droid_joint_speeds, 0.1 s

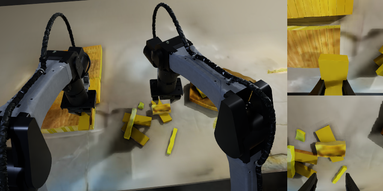R joints 22 122 108 -77 0 25, 378 -93 94, -2 0 -100, -5 -100 1, 48. L joints -11 115 97 -75 0 -6, 364 182 91, -5 1 -100, -8 -100 -1, 29. Camera 23 22 707, 53 -6 -84, -12 -99 0

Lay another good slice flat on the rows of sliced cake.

[0.28, 0.04, 0.07, -0.02, 0.00, 0.49, 0.56, 0.34, 0.09, 0.14, -0.03, 0.00, 0.27, 0.71]
